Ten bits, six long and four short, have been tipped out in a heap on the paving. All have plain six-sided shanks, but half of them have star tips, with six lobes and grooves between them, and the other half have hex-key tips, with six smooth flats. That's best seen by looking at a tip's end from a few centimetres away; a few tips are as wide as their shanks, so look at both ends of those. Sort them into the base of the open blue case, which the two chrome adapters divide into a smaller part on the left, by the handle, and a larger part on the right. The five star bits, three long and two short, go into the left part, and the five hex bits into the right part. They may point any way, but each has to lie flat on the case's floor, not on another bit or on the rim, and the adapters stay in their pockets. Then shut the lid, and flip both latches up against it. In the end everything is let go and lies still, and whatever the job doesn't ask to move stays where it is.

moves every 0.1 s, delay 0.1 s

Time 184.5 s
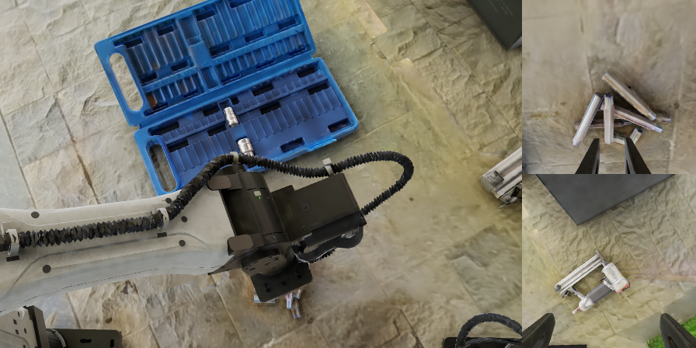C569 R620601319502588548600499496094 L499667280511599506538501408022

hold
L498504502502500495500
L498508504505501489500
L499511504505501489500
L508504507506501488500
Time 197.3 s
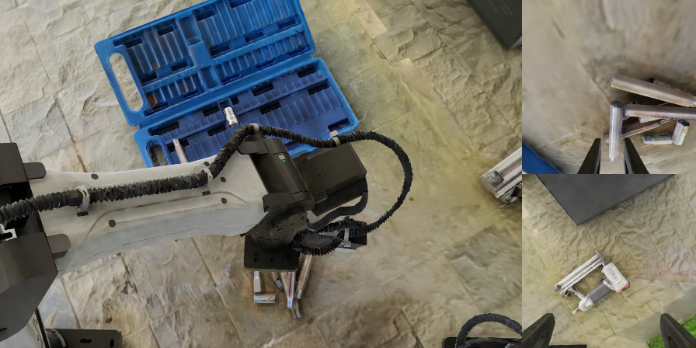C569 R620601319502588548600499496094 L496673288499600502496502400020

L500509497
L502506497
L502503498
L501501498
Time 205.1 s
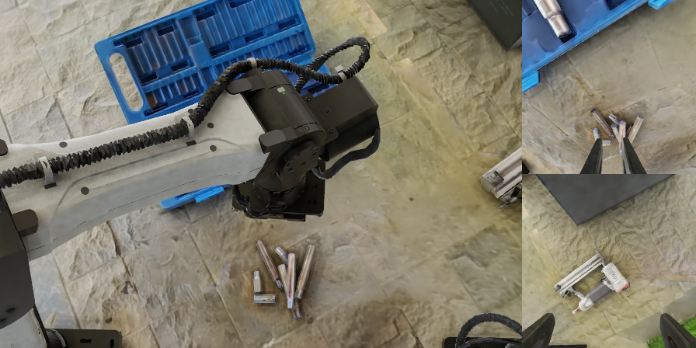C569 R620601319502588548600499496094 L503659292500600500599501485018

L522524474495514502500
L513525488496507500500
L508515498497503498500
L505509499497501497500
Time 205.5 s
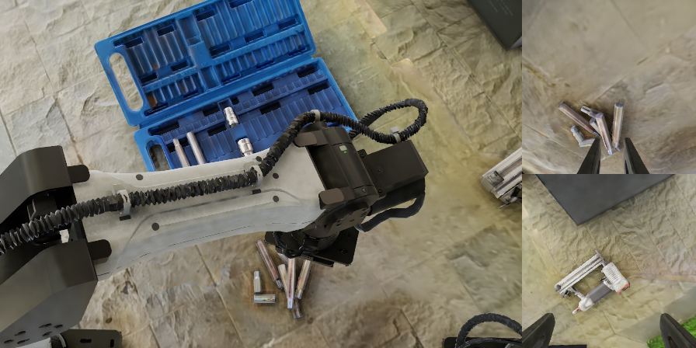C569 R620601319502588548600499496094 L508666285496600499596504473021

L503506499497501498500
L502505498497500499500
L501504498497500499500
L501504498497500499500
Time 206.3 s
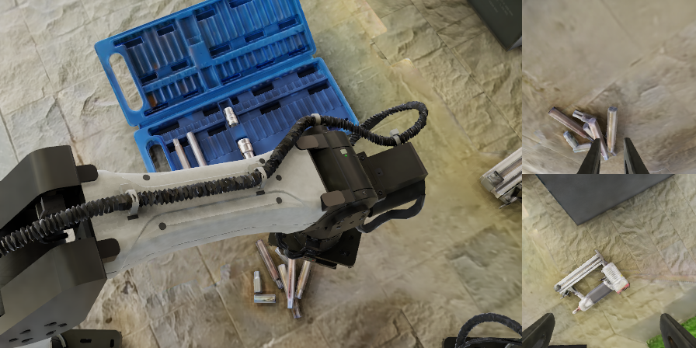C569 R620601319502588548600499496094 L509667284497600497596502472021

hold
hold
hold
hold
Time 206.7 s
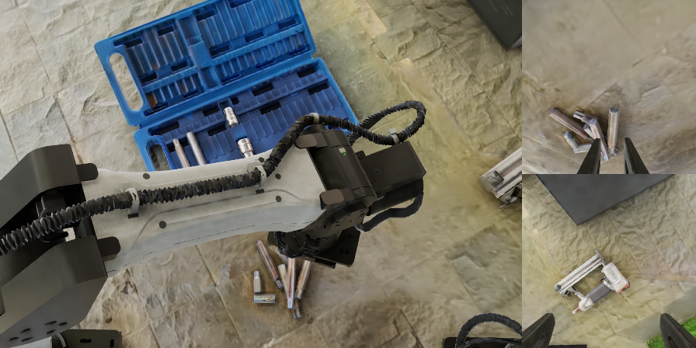C569 R620601319502588548600499496094 L509667284497600496596502473021

hold
L502505498503501499500
L503511496506501499500
L504515495506501499500
L506514498506501498500
L508512501506500497500
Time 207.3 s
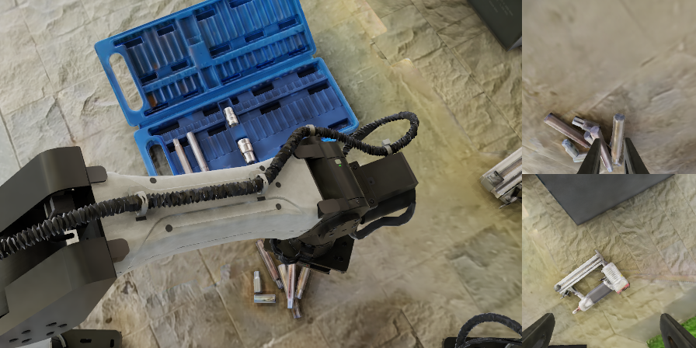C569 R620601319502588548600499496094 L508672283497600497596502471021

L507513503506499498500
L505508502505499499500
L505505502505499500500
L504501501504499500500
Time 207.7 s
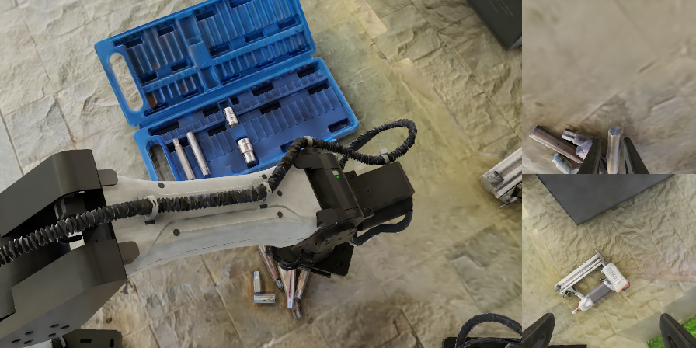C569 R620601319502588548600499496094 L509675283499600498596500472021

L503501501504500500500
L502500500504500501500
L501501500503500501500
L501500500503499501500
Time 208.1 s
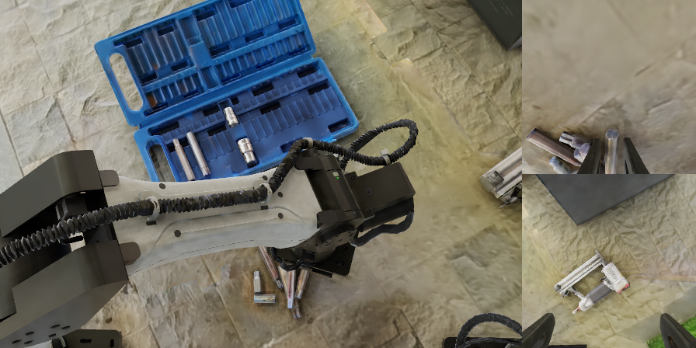C569 R620601319502588548600499496094 L509676283500600500596500471021

hold
hold
hold
L500500500500500500480
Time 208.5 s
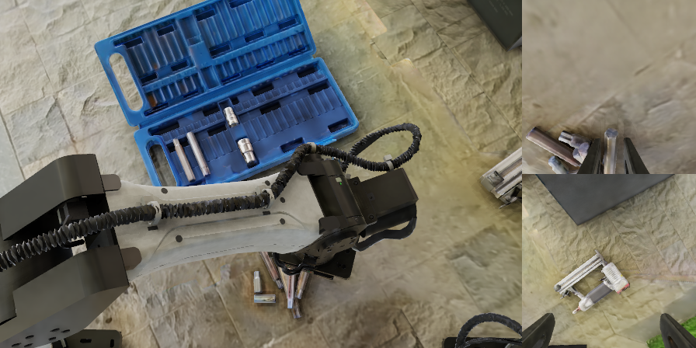C569 R620601319502588548600499496094 L509676284499600502596501472021

L501500500500501500480
L501500500500501500490
L501499500500501500491
L501499500500501500491
L501487500
L501474500
L500452506499498499491
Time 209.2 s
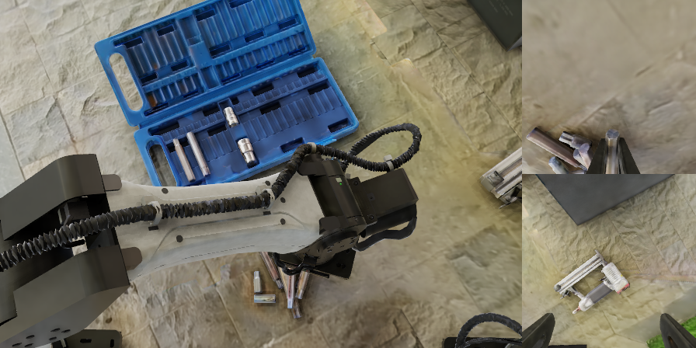C569 R620601319502588548600499496094 L509675284499600502596502472011

L498433512499496499491
L492441537498487496491
L484455559497480494491
L476473575495473493491
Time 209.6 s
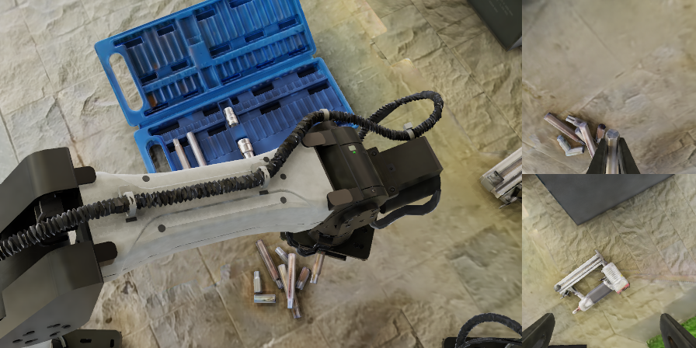C569 R620601319502588548600499496094 L512662293503600503598498480011

L478482579495471492491
L486490575495472491491
L491496571494473490491
L492496570495473489491
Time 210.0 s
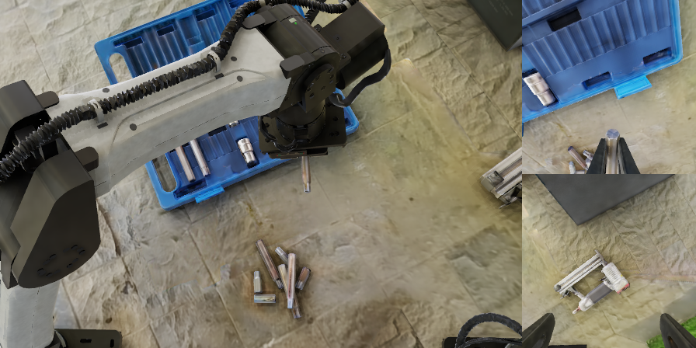C569 R620601319502588548600499496094 L507659319509599506599491508011

L491494573496472489491
L493507556497478490491
L495522538496483492491
L499529512495491494491
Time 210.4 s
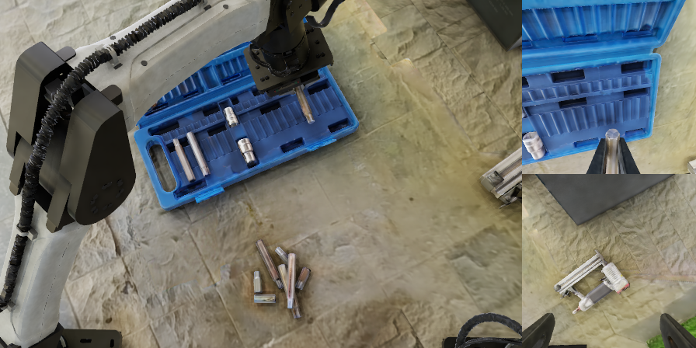C569 R620601319502588548600499496094 L503662344514599508592484536011

L507528501497495494491
L508516499498498494491
L509504501500498494491
L510496504501499494491
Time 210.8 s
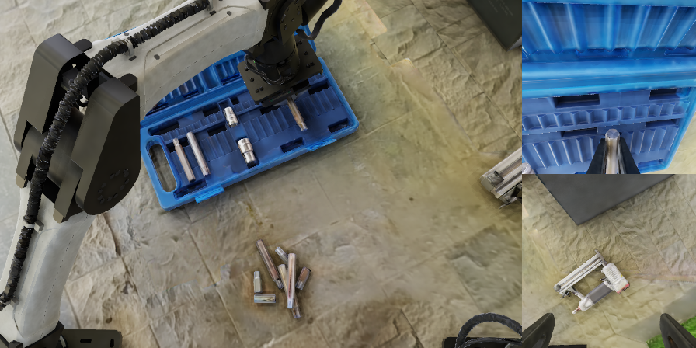C569 R620601319502588548600499496094 L503671344514599506590485540011

L509496502500499495491
L507496500500500495491
L507496500499500495491
L506496500500500496491
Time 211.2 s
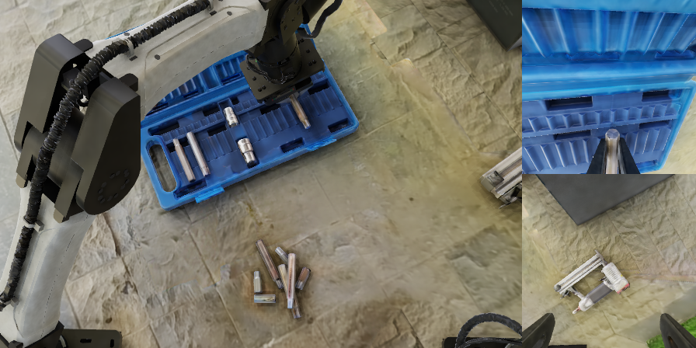C569 R620601319502588548600499496094 L504670344516598506590483540011

L504496499
L502497500
L500497499
L499497499
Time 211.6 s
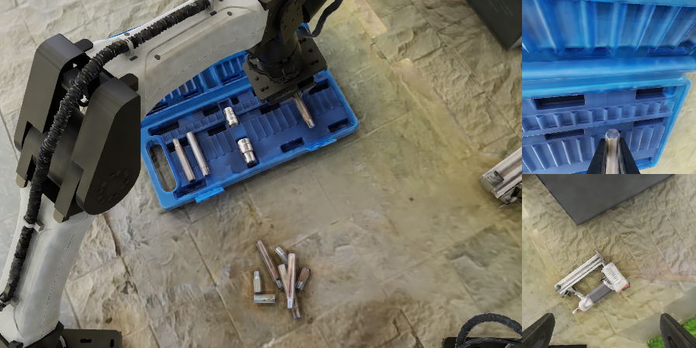C569 R620601319502588548600499496094 L505670344518598506589481541011

L499497500
L500495501
L500495501
L500495501
L500495501
L500495501
L500499501
L500504501
L500504501
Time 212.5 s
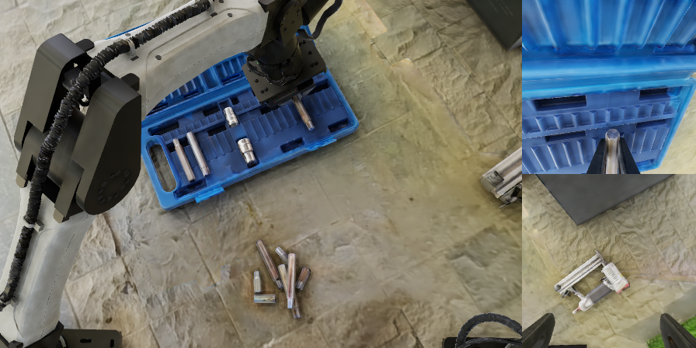C569 R620601319502588548600499496094 L505671344518598505589481541011

hold
L501498502501500500514
L501498502501500500507
L500498501
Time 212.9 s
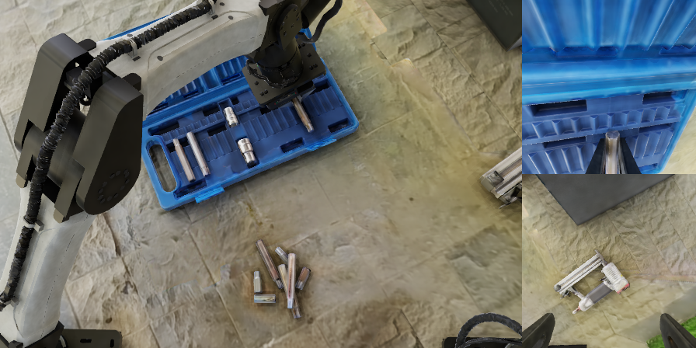C569 R620601319502588548600499496094 L505672344518598505589481541016

hold
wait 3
L500487500
L501475500
L501459488499503501500
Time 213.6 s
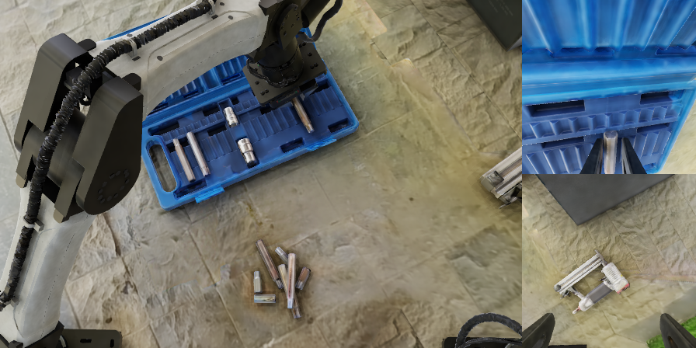C569 R620601319502588548600499496094 L506672344519598506589480541018

L499450474498505502500
L496463446496510505500
L494479427495514508500
L492497414494517510500
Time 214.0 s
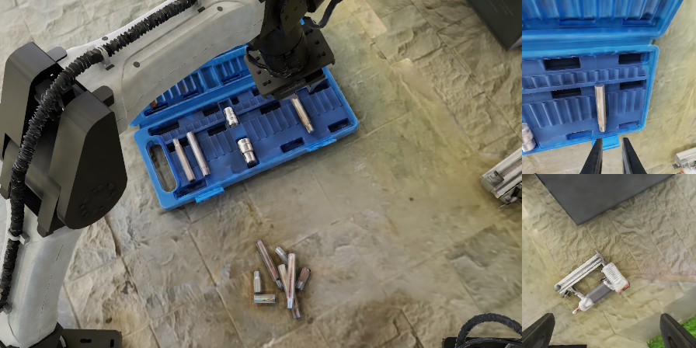C569 R620601319502588548600499496094 L507656333520598506592479534018

L491509414494518512500
L490512420496517512500
L490509426498517512500
L490506428500516511500
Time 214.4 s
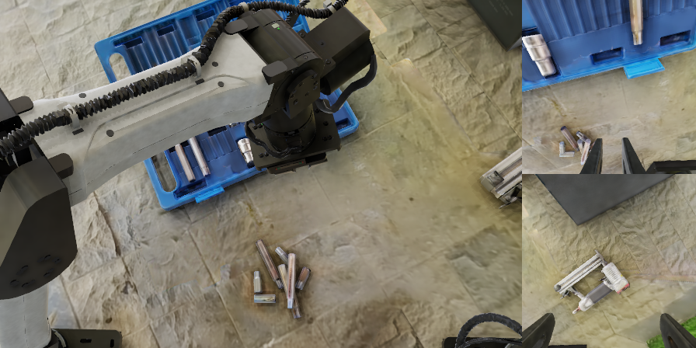C569 R620601319502588548600499496094 L506657304511599496598490516018

L491504429501516511500
L489514438501513510504
L489523448501510510500
L488532473501504509500
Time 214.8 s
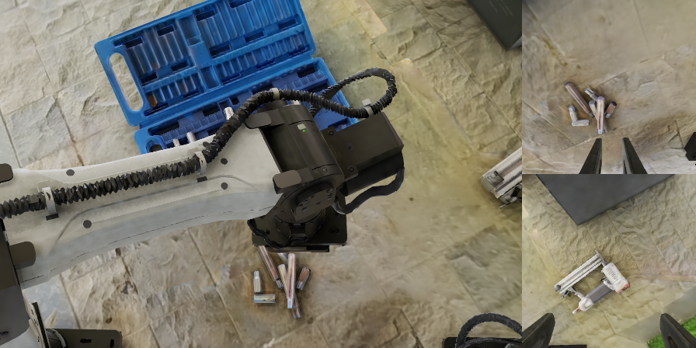C569 R620601319502588548600499496094 L504659280503600494600497496020

L492534492502500506500
L496525505503498503500
L496519507503498503500
L496514507502498504500
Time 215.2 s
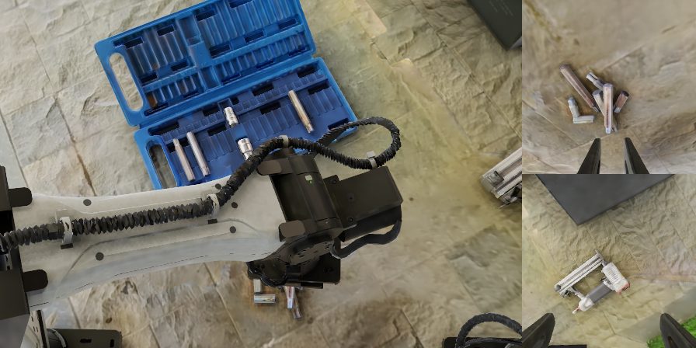C569 R620601319502588548600499496094 L504664276502600494600498494021

L494513506502498505500
L492513506502498505500
L492513506502499505500
L492513504501499505500
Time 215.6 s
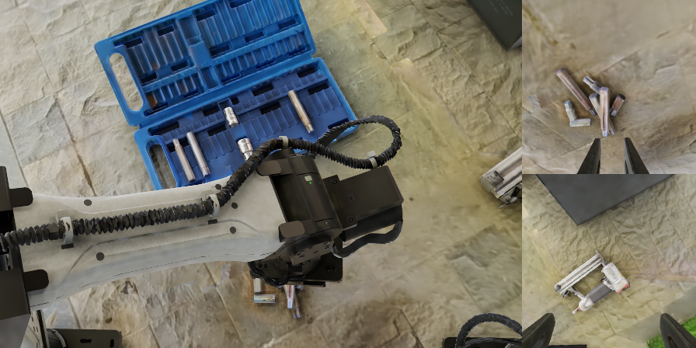C569 R620601319502588548600499496094 L504664277503600495600497495021

L494511502500499505500
L496509501500500503500
L497505501
hold
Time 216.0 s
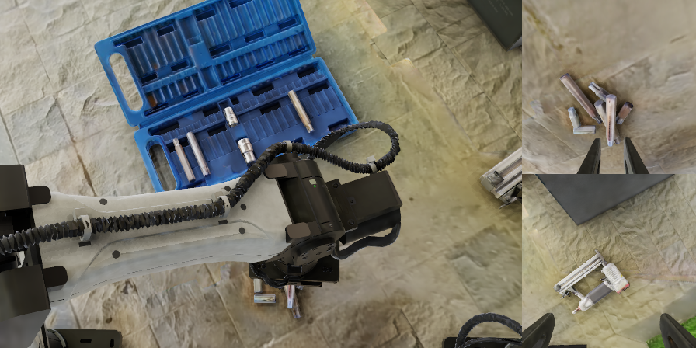C569 R620601319502588548600499496094 L503667277498600496600501495021

hold
hold
L500504496501500500500
L501508491502500500500
L501514491
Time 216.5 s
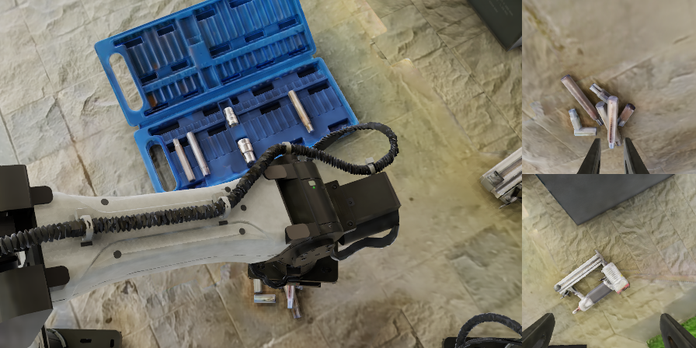C569 R620601319502588548600499496094 L502668277498600497600502495021

L503516492
L505516494
L505517496
L505511496
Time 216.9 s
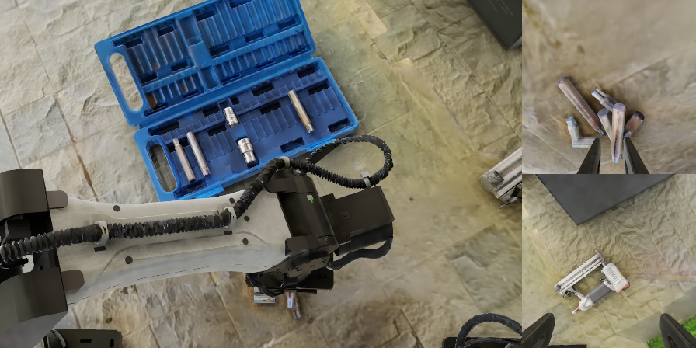C569 R620601319502588548600499496094 L501674276498600498600502496021

L504506496
L503502496
L502501495
L502501495
